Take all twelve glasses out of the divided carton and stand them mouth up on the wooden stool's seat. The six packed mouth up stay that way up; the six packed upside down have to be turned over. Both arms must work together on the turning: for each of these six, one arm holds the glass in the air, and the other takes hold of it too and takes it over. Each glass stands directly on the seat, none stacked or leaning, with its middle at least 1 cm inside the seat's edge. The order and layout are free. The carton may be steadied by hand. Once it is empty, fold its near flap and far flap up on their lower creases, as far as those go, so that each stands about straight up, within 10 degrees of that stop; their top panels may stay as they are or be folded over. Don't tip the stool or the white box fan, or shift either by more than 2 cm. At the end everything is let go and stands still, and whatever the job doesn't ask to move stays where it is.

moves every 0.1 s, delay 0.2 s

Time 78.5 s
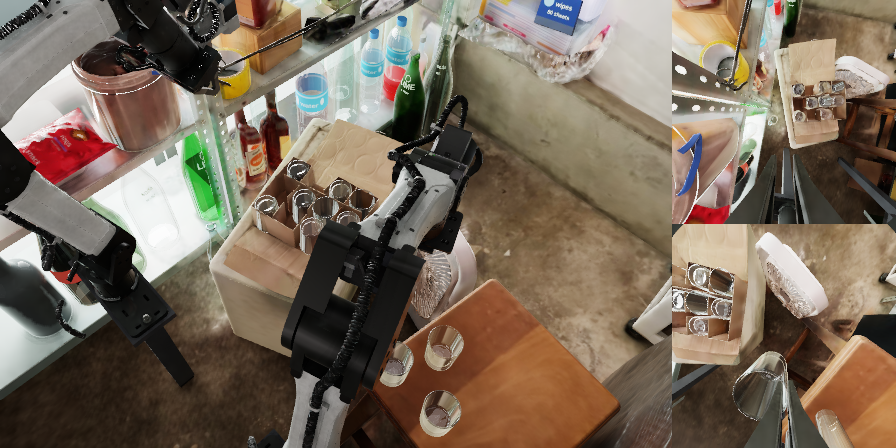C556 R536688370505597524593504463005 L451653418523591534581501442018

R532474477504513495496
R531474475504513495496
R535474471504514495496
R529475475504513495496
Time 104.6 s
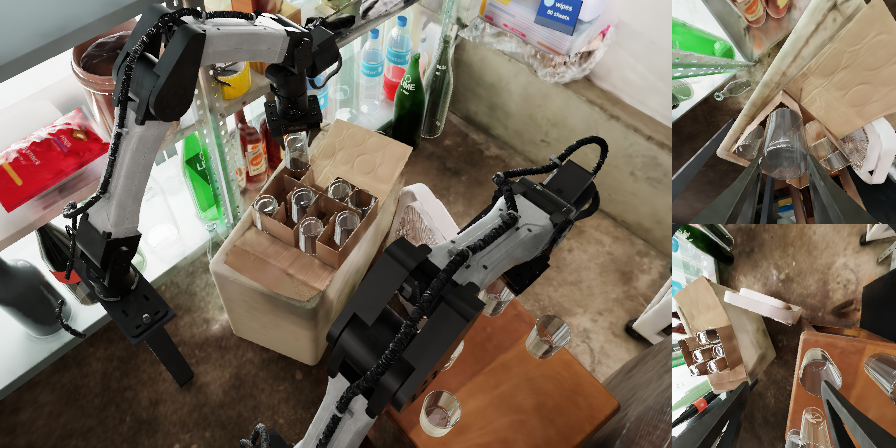C556 R562683361500593538565529429075 L481704435501600500598499520046

R468474511518496518500 L527458469497511469490
R468474513520496519500 L534457474499511465490
R469472516521496518500 L538456477501512462490
R470471517522496518500 L540456477502512460490
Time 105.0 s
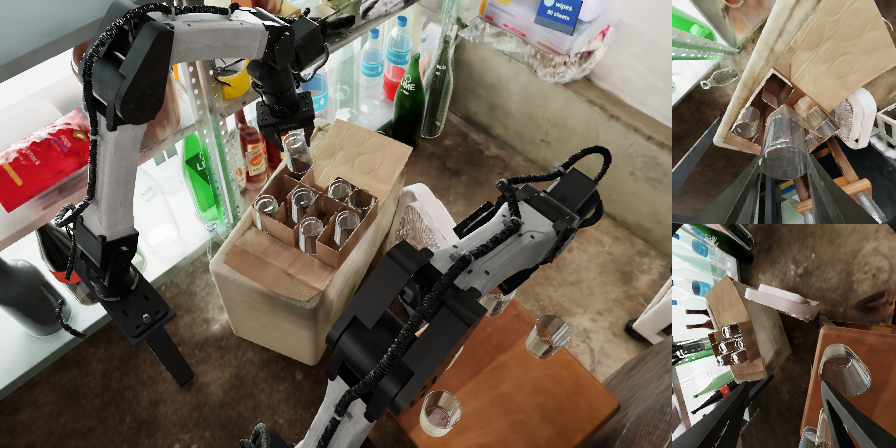C556 R557682362487587547559545433075 L482696426516599495598485514046

R471468518523496517500 L541456477502512459490
R472466518524496517500 L542455478502513459490
R473465517524496517500 L542454478503513458490
R473465517524496517500 L543452478503514457490
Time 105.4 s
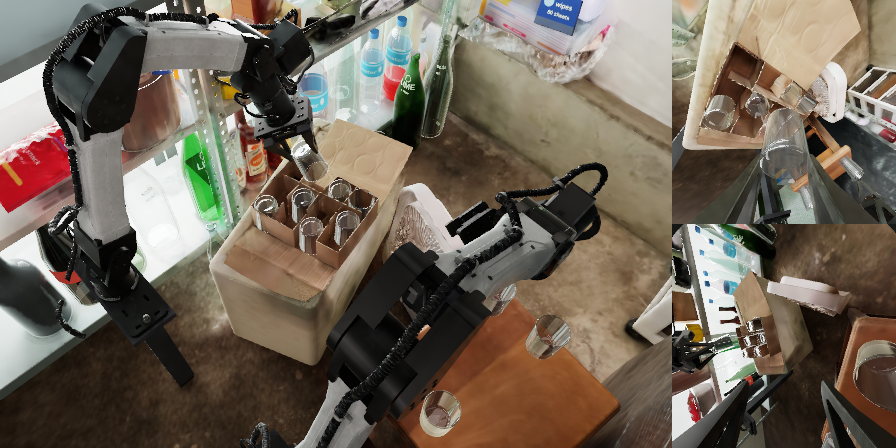C556 R551682365473577558550563441075 L487693417539591491592461507046

R474464517524496517500 L542450476504514457490
R473463517524496517500 L543446476504515456490
R474462517525496517500 L542444475504515456490
R474461517525496517500 L541442474504515455490
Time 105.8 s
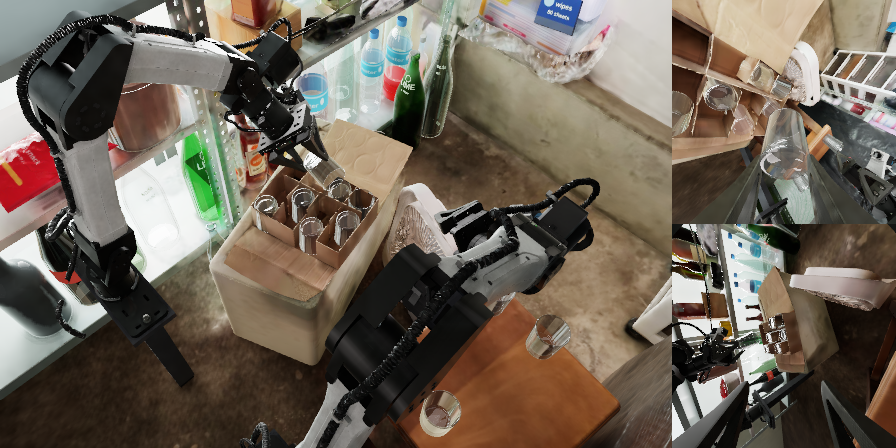C556 R545681369462562569537578450075 L493691410561578485579439502046

R474460517526496516500 L539440473503515455490
R475459517526495516500 L538438472504516455490
R474458517526494515500 L537435472504516455490
R474457517526493514500 L534435473505516456490
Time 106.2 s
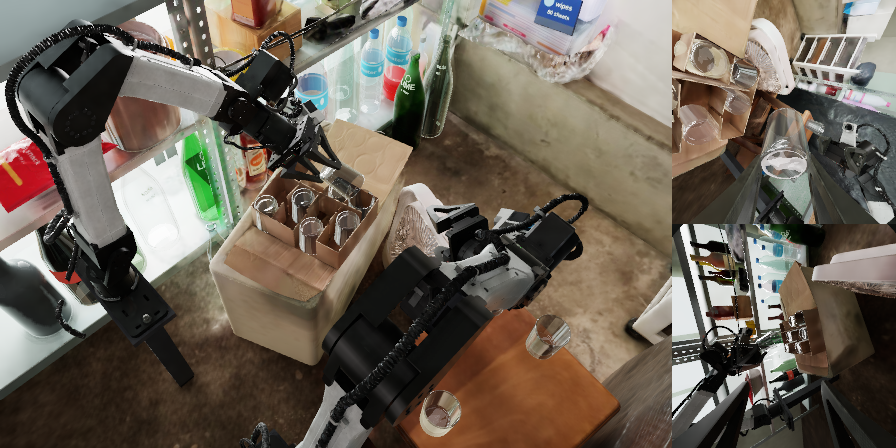C556 R540680371455543578521590462075 L501688403578559479560420497046

R478458513522493509500 L526439479505514462490
R481458511521493507500 L521445480505514466490
R484458510520493504500 L517452481504513470490
R483463508518493504500 L514458478504514473490
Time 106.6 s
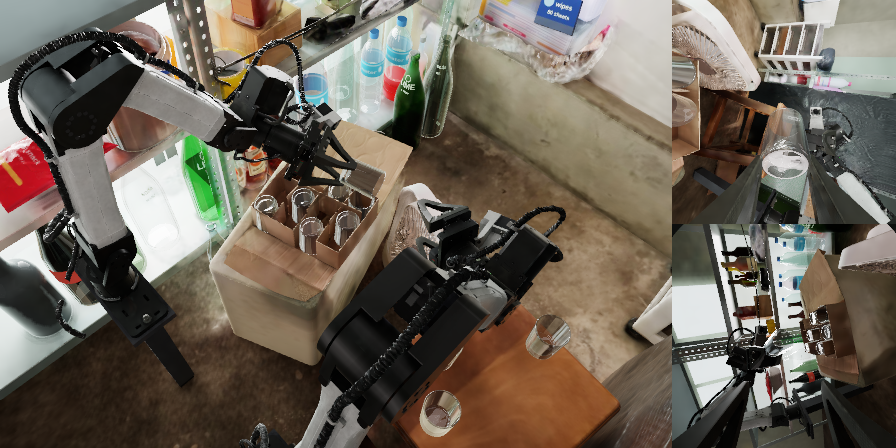C556 R535679375452524584505597475075 L508681398590536475536407494046

R483468507515492503500 L511460478504513475490
R485474505512492502500 L508461482505512479490
R485482503510492502500 L506462482505511480490
R484489502508493503500 L505464482505511481490
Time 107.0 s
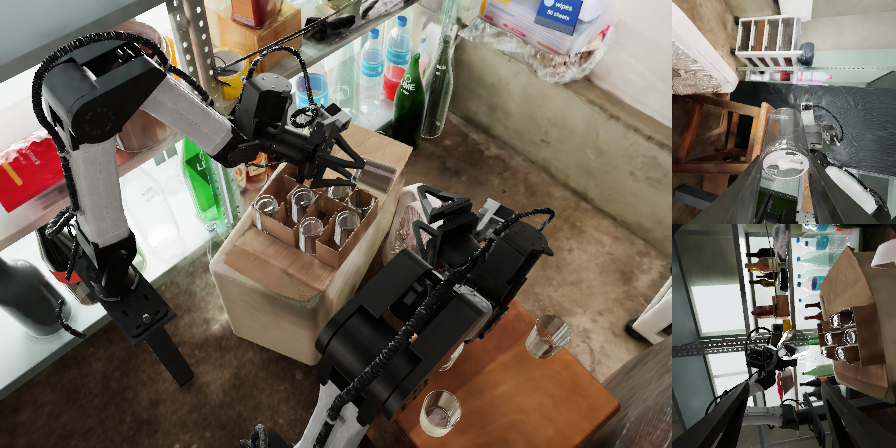C556 R534672377452511587500599488075 L512677395593522471521402494046

R483492502507493503500 L504468480505512481490
R483492502507493503500 L503470479505512482490
R486490501506493501500 L501471481505511484490
R487491500505493500500 L499471483506510486490
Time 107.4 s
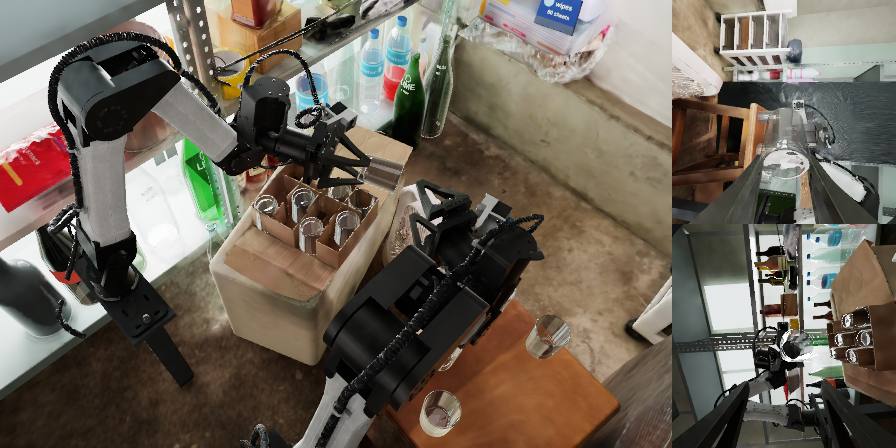C556 R533670378451504587496600493075 L515675394594513469512401493046

R488493500504494499500 L498472485506509488490
R488496500503494498500 L497475486505509489490
R488499500502494498500 L497477486505508490490
R490500499501495499500 L497479486505508491490
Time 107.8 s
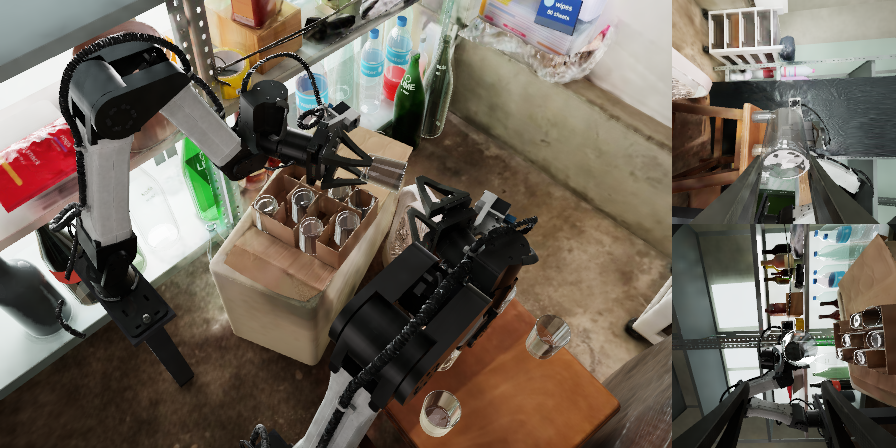C556 R532668379450500587494600497075 L515673393594508467506400493046

R494500499501497499500 L497481488505507492490
R498501499 L498484491504506493490
L498487495504503495490
L499491498503502497490
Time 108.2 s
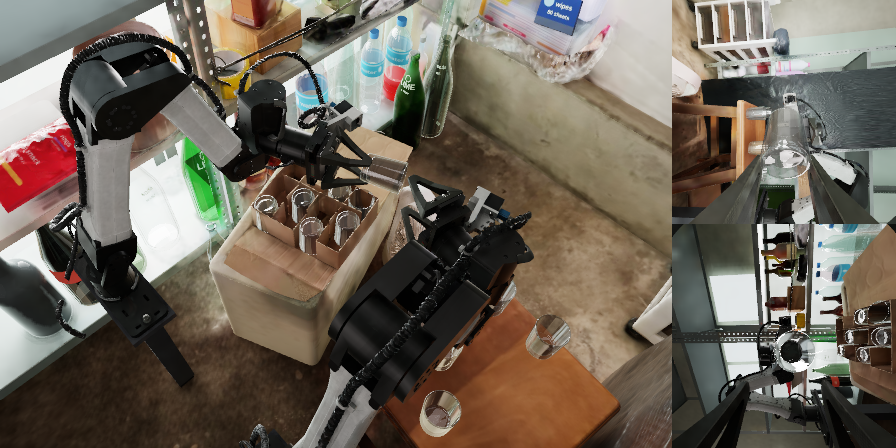C556 R529668379446499584496600498075 L515670390593505463501400491046

L500494500
L500495501
L501495501
L501495502
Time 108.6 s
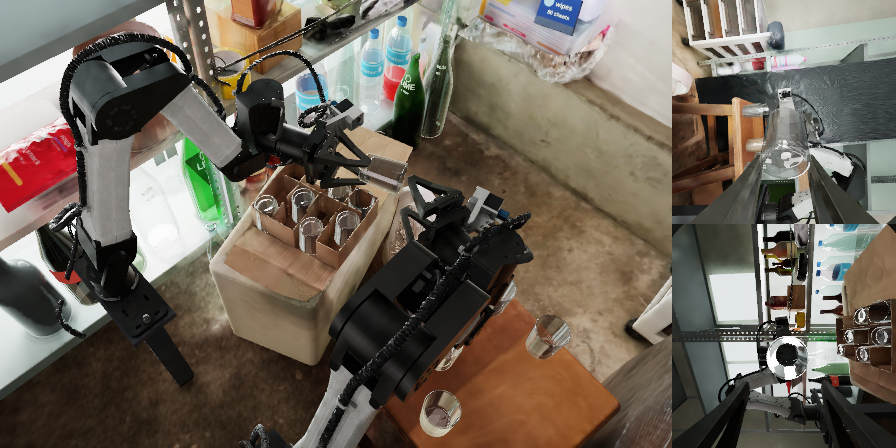C556 R529668379446499584496600498075 L515668389591503460499401490046

L501495502
L501496502
L501498502
L501500502
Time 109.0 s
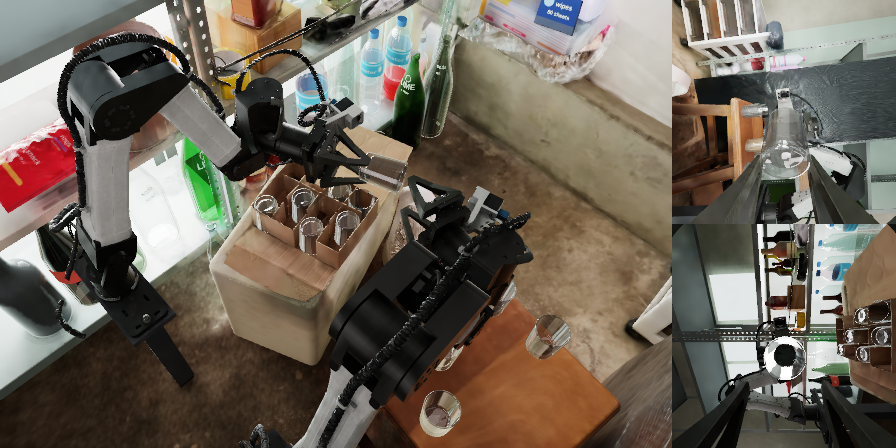C556 R529668379446499584496600498075 L515667389591502460498401489046

L501501502
L501501502
L501501502
L501500502
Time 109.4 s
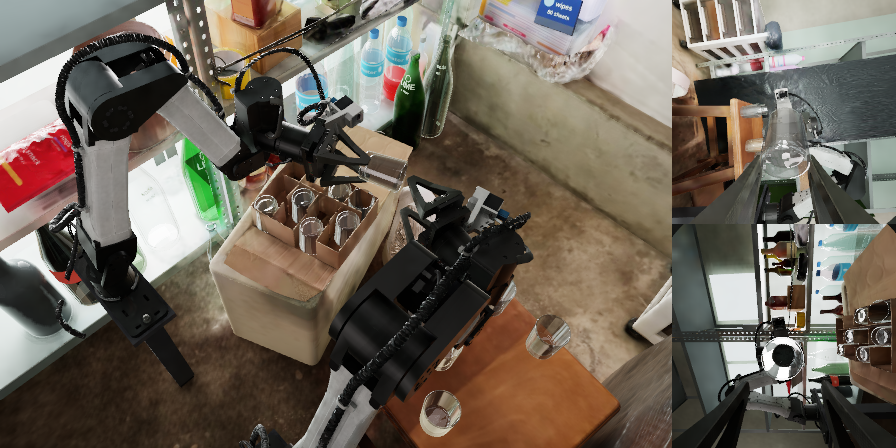C556 R529668379446499584496600498075 L514667389591502460497401488046

hold
hold
hold
hold
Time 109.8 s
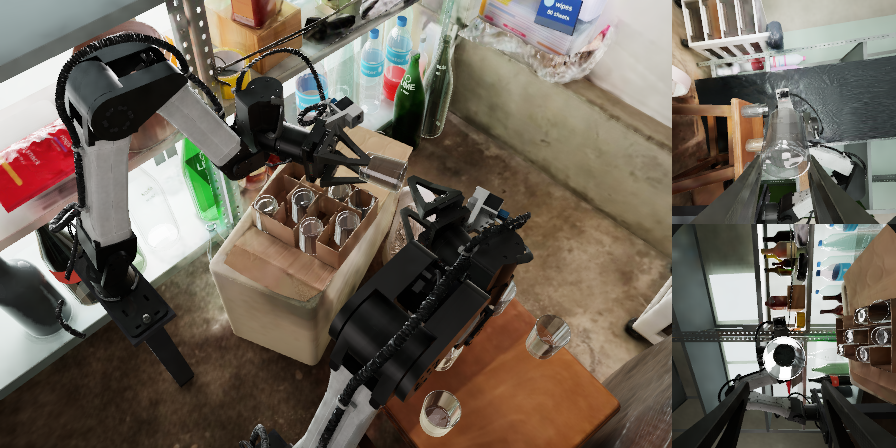C556 R529668379446499584496600498075 L515667389591503460498401489046

hold
R495500510
R490499519
R486499527
R488496532
R494493530
